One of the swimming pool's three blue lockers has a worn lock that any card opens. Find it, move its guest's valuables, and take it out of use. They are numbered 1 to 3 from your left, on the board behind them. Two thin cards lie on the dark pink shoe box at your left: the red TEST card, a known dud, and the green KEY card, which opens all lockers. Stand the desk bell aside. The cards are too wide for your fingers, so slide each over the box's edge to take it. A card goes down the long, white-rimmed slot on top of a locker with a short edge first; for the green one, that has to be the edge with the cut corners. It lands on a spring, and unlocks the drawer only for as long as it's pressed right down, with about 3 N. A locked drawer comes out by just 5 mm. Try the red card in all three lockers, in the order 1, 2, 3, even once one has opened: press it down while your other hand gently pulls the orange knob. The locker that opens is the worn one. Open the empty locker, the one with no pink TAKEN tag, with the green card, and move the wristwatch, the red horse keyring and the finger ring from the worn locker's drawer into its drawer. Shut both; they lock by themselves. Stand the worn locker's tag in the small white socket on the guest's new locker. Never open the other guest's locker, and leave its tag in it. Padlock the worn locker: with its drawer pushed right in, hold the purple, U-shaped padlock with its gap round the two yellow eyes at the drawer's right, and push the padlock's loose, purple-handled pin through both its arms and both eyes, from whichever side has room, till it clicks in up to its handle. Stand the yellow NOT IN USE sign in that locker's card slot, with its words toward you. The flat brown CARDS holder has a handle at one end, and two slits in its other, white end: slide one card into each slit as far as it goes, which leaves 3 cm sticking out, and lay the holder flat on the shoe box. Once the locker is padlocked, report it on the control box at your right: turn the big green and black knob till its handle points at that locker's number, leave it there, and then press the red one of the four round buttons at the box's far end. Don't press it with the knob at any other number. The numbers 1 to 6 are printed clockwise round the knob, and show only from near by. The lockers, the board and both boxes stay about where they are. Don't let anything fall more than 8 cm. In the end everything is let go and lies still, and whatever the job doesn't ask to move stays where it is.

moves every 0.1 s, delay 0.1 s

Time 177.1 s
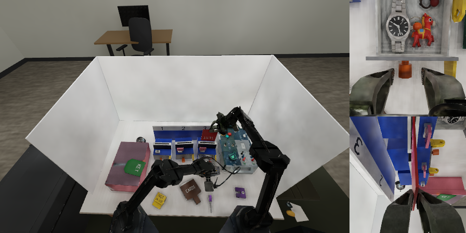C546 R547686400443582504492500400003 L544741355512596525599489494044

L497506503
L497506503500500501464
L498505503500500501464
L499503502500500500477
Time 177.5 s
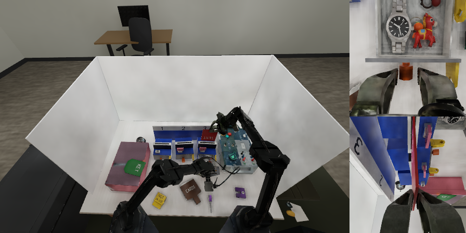C546 R547686400443582504492500400003 L543742356511596525599490494027

L501502499499500500486
L500502499500500500486
L501502498500500500486
L501502498
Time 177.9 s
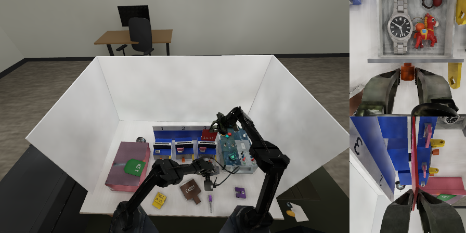C546 R547686400443582504492500400003 L543742356511596526599490494022

L500502499
L500502494
L499502489
L500502484
L499503480
L499502482
L499502486
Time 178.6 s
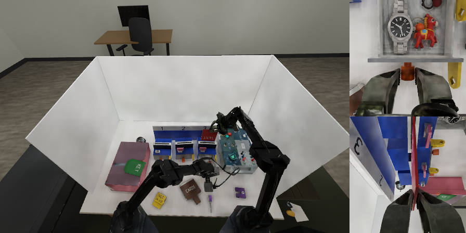C546 R547686400443582504492500400003 L543742355511596527599490494022

L500501489
L500502489
L499502489
L499502489
L500502489498500500523
L500502489498500500523
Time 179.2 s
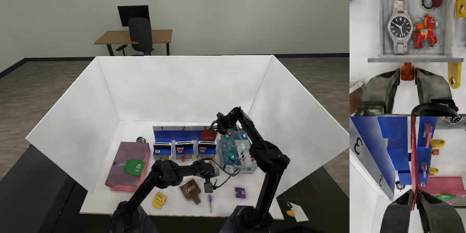C546 R547686400443582504492500400003 L543743353511596526599490494027

L499501491499501501516
L498499498
L498498502
L498498503
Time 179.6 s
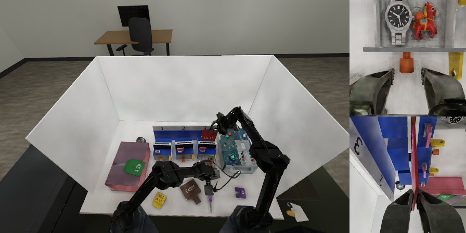C546 R547686400443582504492500400003 L543743351511596525599490494044

L499497502
L499498502
L500498502
L501480501
L501464500
L496454485496491497500
L491456469492482494500
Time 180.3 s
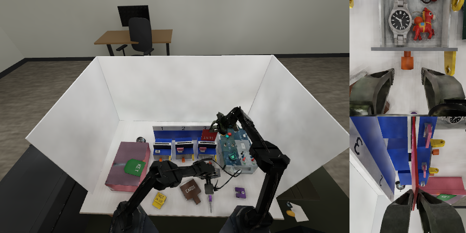C546 R547686400443582504492500400003 L542737350510596524599490495044

L482469456489477496500
L477480448487477498500
L472490445486477501507
L470493446486477503507
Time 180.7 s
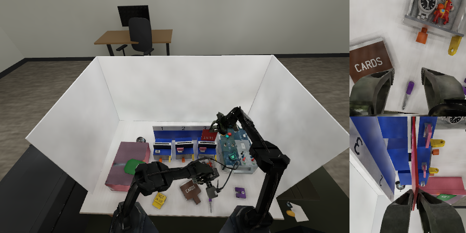C546 R547686400443582504492500400003 L533725334507599513595489529046

L474505451487481504506
L477516456489485504500
L487529470493491503500
L495535482497496501500
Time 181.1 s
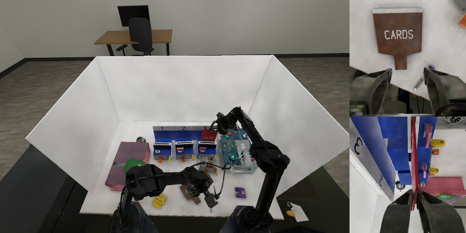C546 R547686400443582504492500400003 L525727321502600502588498548052

L498543488
L498546490
L498532493
L498518494
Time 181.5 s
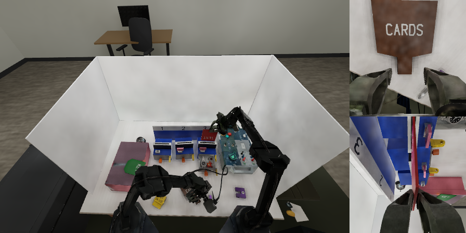C546 R547686400443582504492500400003 L524740318502600501587498550052

L498509495
L498507495
L497507495
L497508495
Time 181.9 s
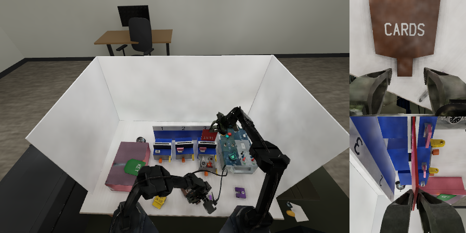C546 R547686400443582504492500400003 L524741318502600501587498550052

L498506497
L499503498
hold
hold
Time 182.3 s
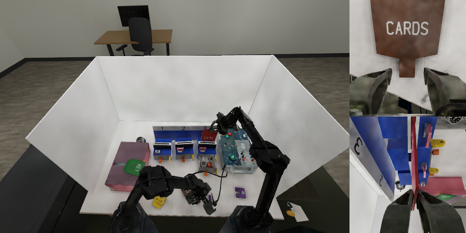C546 R547686400443582505492500400003 L524742317501600500587499550052

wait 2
L500505500
L500510500
L500512500
L500511500
L500511500
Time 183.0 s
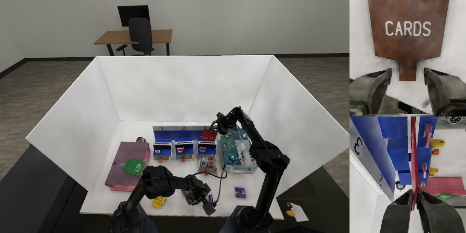C546 R547686400443582505492500400003 L524746317501600500587499550052

L500510500
L500506500
L501503500
hold
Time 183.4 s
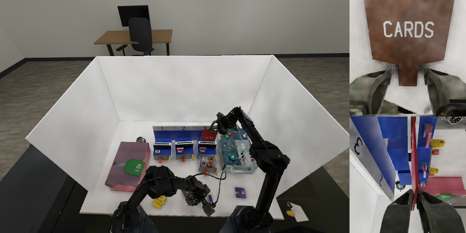C546 R547686400443582505492500400003 L523749317500600500587499550052

hold
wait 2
L500500501500500499464
L501499500500500499464
L500500500500500500477
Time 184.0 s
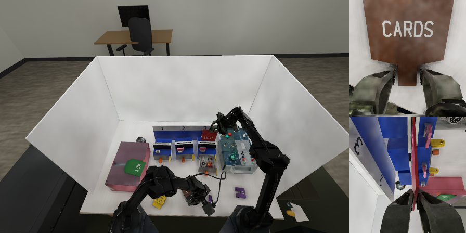C546 R547686400443582505492500400003 L524749317501600500587499550034

L499500500500500500488
L499500500500500500488
L500500500500501500487
L499494500
L499488500
L500472500506508499490
L502457502511516497490
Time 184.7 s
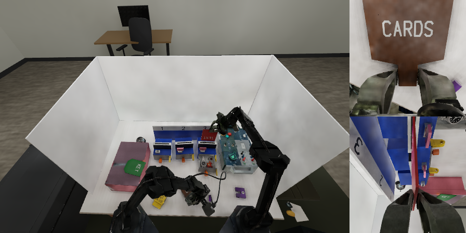C546 R547686400443582505492500400003 L522746317500600501588500548030

R498492488494504505498 L493454502515521498490
R497485477487510509498 L483459503516522501490
R488486471481510512498 L470469505516521505490
R480489474479509513498 L463475506515520507490
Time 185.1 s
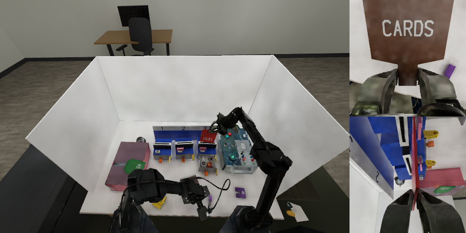C546 R545681394437577500484488402003 L517734317501598519597495522030

R470496477477506512498 L458480506514520508490
R462499479476503512498 L457482506514520508490
R455504479474500511498 L456484505514520508490
R454506480474499510498 L456484505514521508490
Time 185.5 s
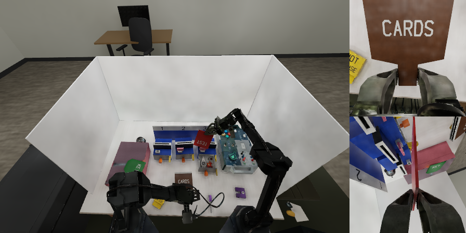C546 R533678387426565486482460410003 L500728320497594535600504498030

R455505482474498510498 L455485505514521508490
R455505482473498509498 L456485505514521508490
R456504483473497508498 L455485505514521507490
R455504482473495507498 L455486505514522506490
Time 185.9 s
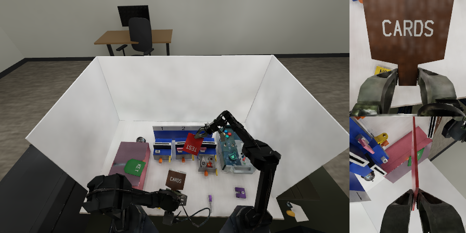C546 R518678381420550467489433427003 L484723321500586550595515474030

R461509480478496505498 L471491504509514504490
R466513478483496504498 L487497502504507502490
R477516478490498502498 L496500501
R484521478493499500498
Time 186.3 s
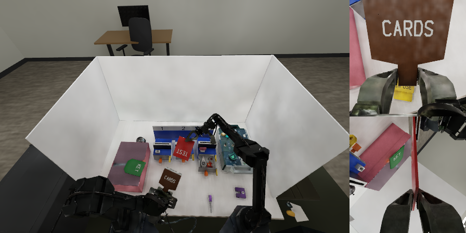C546 R505680375419538455496421439003 L477720322505583556591519464030

R492515486495500500498
R496508491497500500498
R499503495
R500502497
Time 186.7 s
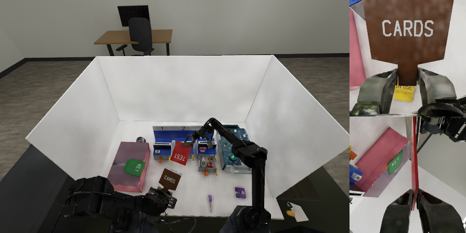C546 R503683372419538455495419441003 L477720323505582556591519463030

R500501496
R500501496
R500500497
R500500498
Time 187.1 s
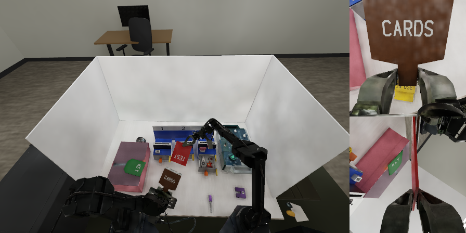C546 R503684372419537454495419442003 L477720323505582556591520463030

hold
hold
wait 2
R497501496
R495503491
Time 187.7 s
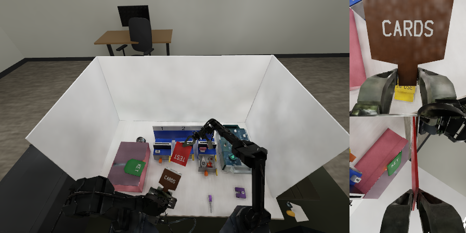C546 R503684371419537454496418443003 L477720323505582556591520463030

R493505490
R494506492
R497506495
R497505497
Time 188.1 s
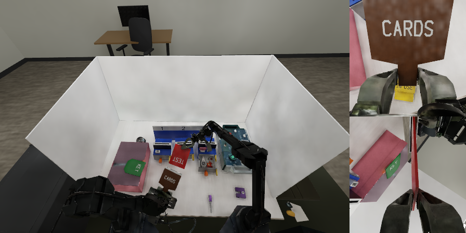C546 R501686368419537454496418442003 L477720323505582556591520463030

R498504497
R497504496
R498503497
R498503498
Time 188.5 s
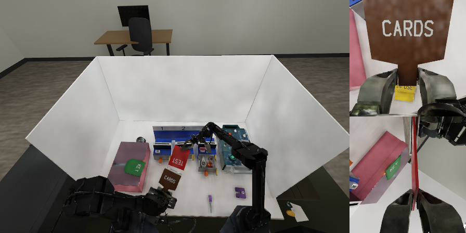C546 R500687366419537454496418442003 L477720323505582556591520463030

R498503498
R498503497
R498503498
R499502499
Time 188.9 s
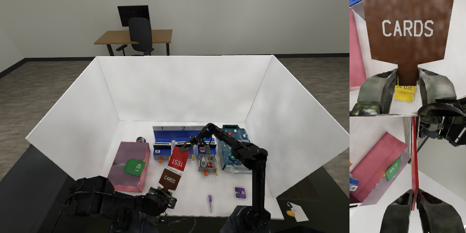C546 R500687366419537454496418442003 L477720323505582556591520463030

hold
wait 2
R500502499
R499502498
R499501498
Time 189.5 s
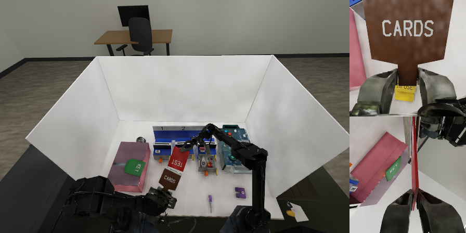C546 R500688365419537454496418442003 L477720323505582556591520463030

R498501498
R498502497
R498502497
R498502497
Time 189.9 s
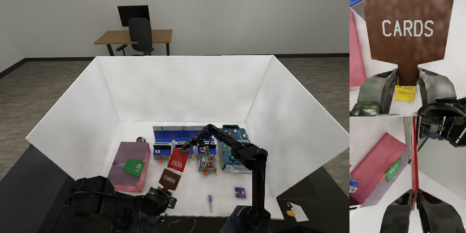C546 R499689364419537454496418442003 L477720323505582556591520463030

R498501498
R497501498
R497501498
R496502498
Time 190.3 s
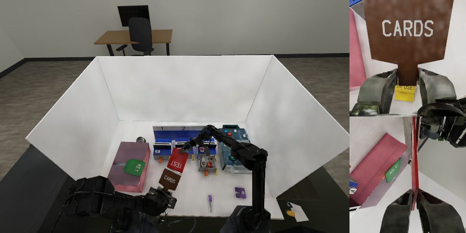C546 R498689364419537454496418442003 L477720323505582556591520463030

R495502497
R495503497
R495503497
R497502498
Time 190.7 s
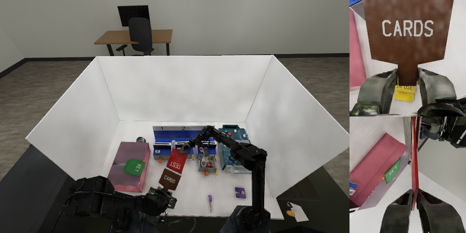C546 R497690363419537454496418442003 L477720323505582556591520463030

hold
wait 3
R498504497499502502498
R497506494498504503498
R499508490498505503498
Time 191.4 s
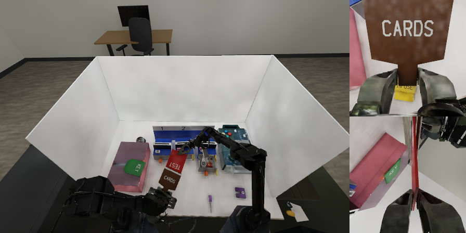C546 R496691362418535455496418443003 L477720323505582556591520464030

R501508488499505503498
R498508487500503502498
R495510485
R492513481
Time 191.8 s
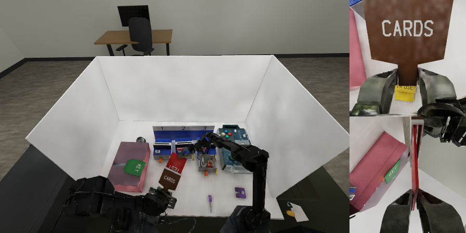C546 R495694357415532459496418443003 L477720323505582556591520463030

R491514480
R494509487
R495508489
R496507491
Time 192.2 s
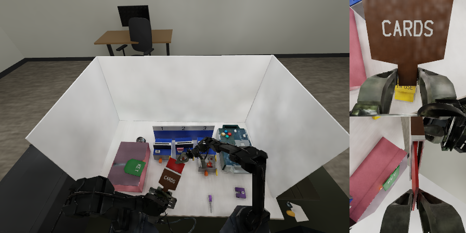C546 R492698352415532459496418443003 L477720323505582556591520463030

R495508490
R496506492
R497505493
R498505494
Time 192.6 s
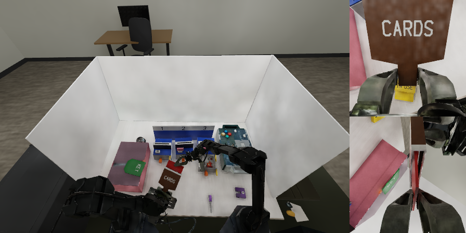C546 R491700349415532459496418443003 L477720323505582556591520463030

R498505494
R498504495
R498504495
R498504496
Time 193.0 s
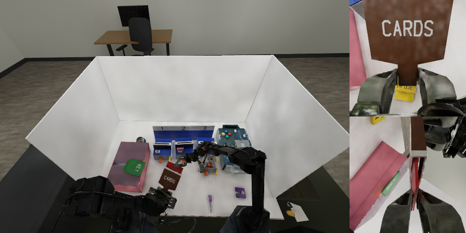C546 R490701347415532459496418443003 L477720323505582556591520463030

R498503495
R498503496
R499502497
R499502497
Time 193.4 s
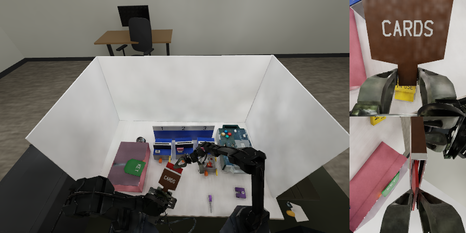C546 R489701347415532459496418443003 L477721323505582556591520463030

R499502498
R499502497
R499502497
R499502497
R499502497
R499502497
R499502498
R499502498
R499502498
R499502497
R499502498499500500514
R499502498499500500514
R501501500500500500510
R504501506
